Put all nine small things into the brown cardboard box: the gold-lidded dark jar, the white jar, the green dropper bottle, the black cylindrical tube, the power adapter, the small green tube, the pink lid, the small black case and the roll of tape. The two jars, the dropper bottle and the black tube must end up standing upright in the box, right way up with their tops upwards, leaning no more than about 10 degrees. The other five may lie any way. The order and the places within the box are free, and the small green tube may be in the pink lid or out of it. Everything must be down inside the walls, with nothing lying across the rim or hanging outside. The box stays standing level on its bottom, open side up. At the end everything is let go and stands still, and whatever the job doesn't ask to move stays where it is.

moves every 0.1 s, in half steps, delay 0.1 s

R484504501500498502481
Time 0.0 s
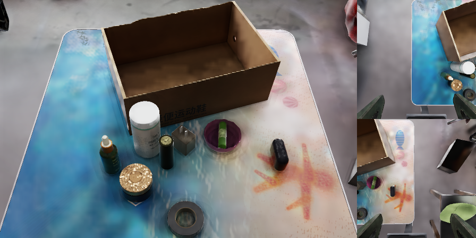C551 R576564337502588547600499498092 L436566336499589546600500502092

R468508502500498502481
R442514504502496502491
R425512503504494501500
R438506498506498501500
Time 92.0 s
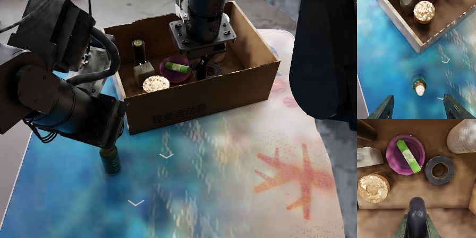C551 R510617376496599516595499531022 L470609332516586548595501468061

R497540505 L506556499500500500493
R497552505 L503574493
R498558502 L500576492495498503500
R500546498495500497490 L498554492493498504500
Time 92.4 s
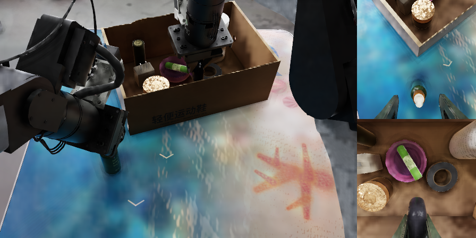C551 R509621378494598519595500531022 L471617332517585550594500467055

R501544496493500497490 L496548491493498504500
R501540496 L497542496
R502542498 L497546495
R503542495495500497490 L495542493495496503500
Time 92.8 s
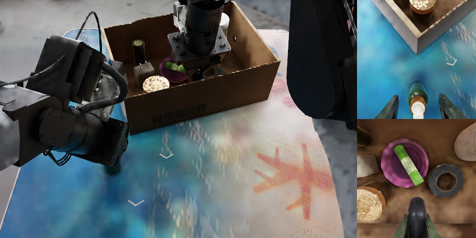C551 R508626378494598518595500531022 L472623332517585549594500467055

R503536495495500497490 L495532493496496503500
R503530495495500497490 L497528495
R501528496 L497528495
R503532495495500497490 L497530495494496501500
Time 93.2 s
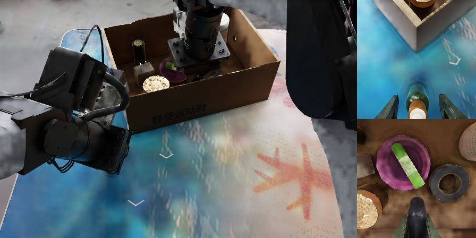C551 R508628378494598518595500531022 L472626332517585550594500466055

R503532495495500497490 L495530493494496501500
R503532495495500497490 L495526495494496501500
R503528495495500497490 L495526493494496501500
R503524495495500497490 L495520495496496503500
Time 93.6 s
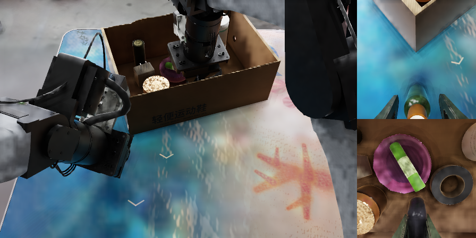C551 R508630378494598518595500531022 L472628332517585549594500466055

R503522495495500497490 L495518495496496503500
R503522495495500497490 L495514495
R503520495495500497490 L495514495496496501500
R503518495 L495514495496496501500
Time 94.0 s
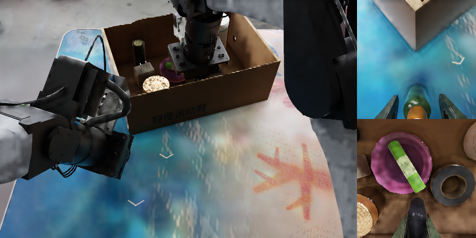C551 R509631378495598517595500531022 L472629332517585549594500466055

R502510498 L495514495
L495510497
L497506496
hold
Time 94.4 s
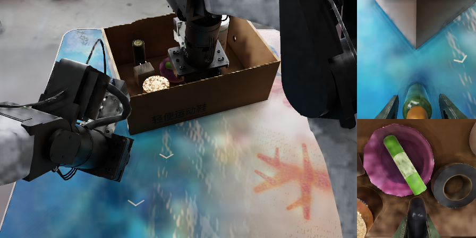C551 R509633378495599516595499531022 L472630331517586548594500467055

hold
hold
hold
R500500500500500500515 L500500500500500500461
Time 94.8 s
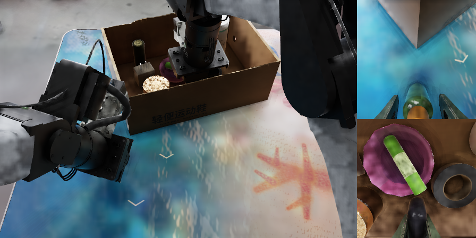C551 R509633378495599516595499531022 L471630331516586548595500468055

R500500500500500500515 L500500500500500500461
R500498500500500500511 L500500500500500500482
L500500500500502500486
L500500500500502500486
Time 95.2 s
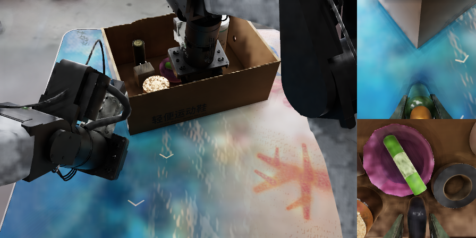C551 R509633378495599516595499531035 L471630331516586548595500468031

L500500500500502500486
R494466511507500505500 L504476511506500499490
R488434523514500507500 L508454521511500496490
R488414521514500507500 L508434521511502496490
R490398520516500507500 L511414522511504496490
R499384515516502507500 L524388530515508495490
R508370511516504509500 L535374532515512495490
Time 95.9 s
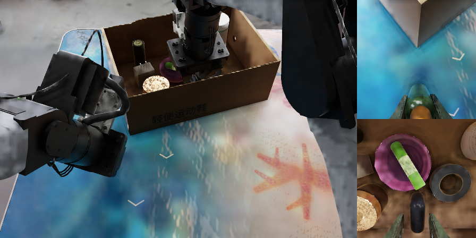C551 R509627378496599515595499531035 L471624331516587547595500468031

R530358508520508508500 L555370538513518495490
R551352508522512510500 L568368541511522496490
R576358501524518509500 L580380551507526496490
R600368498524524507500 L584394554506530499490
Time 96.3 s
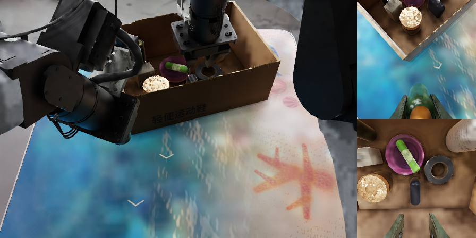C551 R513612376494598519596500528035 L480607336520586546591501459031

R607394485519524504500 L581414559505530497490
R602422478515522501500 L577430558505530497490
R594440473512518500500 L570440553504528497490
R593448473514518499500 L570450555504528497490
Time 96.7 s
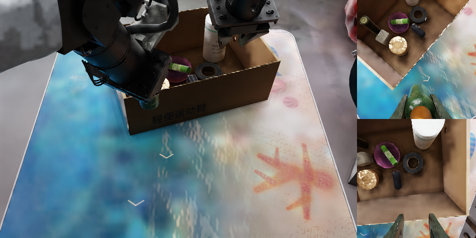C551 R528601373495597524599501517035 L491598345525587542585501448031

R594448473516518499500 L571454559505528497490
R596446470516516499500 L569458561505530497490
R598448470516516499500 L569468561503530495490
R598454468516514497500 L570474565505532495490
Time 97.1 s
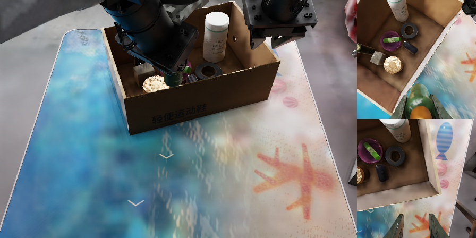C551 R541597368497596528600502507035 L501596355529588538579501438031

R595458465516512497500 L570480565503532495490
R582460469514508497500 L568486564503532495490
R570460474514504497500 L568488566505530495490
R559462478512502498500 L568490564505530495490
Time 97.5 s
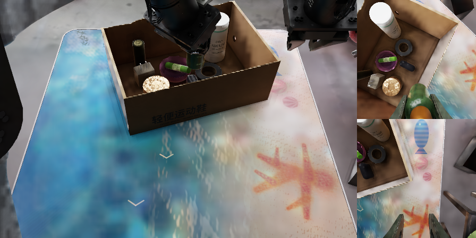C551 R554594363500595532600501499035 L510597366533588533570500429031

R547468480510500498500 L566498562505530495490
R535470483510500498500 L567508560507530493490
R527472484508498498500 L564514554505530493490
R520474486508498500500 L563524549505528493490
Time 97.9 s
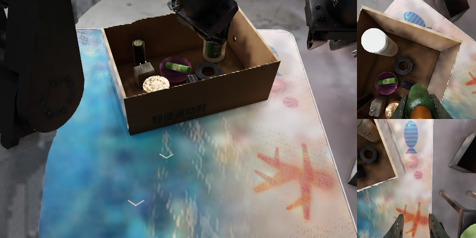C551 R559592362501594533600499498035 L519602377537588529562500421031

R516476489508498500500 L562528547505526493490
R512478489508498500500 L560532543505526495490
R510478490508498500500 L557538538505524495490
R511478492508500500500 L551546532503522493490
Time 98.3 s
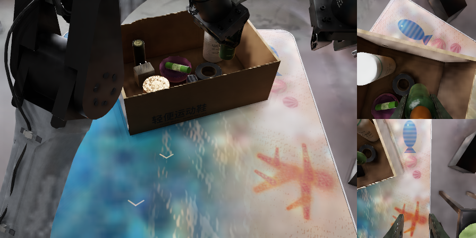C551 R560592361501594533600499499035 L527612385540588525554500416031

R509476494508500500500 L546546527503520493490
R507478496506500501500 L537524521505516493490
R504488497 L529518511507514493490
R502496500 L524510507508510490490
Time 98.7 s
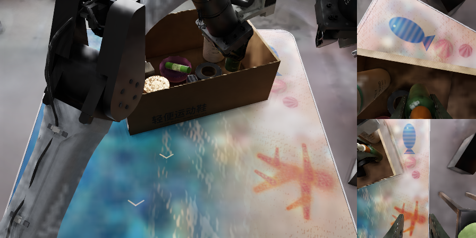C551 R561590360501593536600500499035 L531621388541588522549499413031

L518516500503510493490
L508520488497508496490
L511506494501508496490
L509510492499506496490
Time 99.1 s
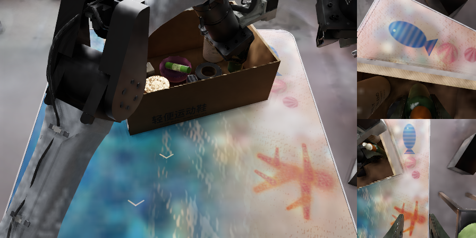C551 R561590360501593536600500499035 L531626389542588523548500412031

L509502494501506496490
L511504496501506496490
L509504494501506496490
L511498496501506496490
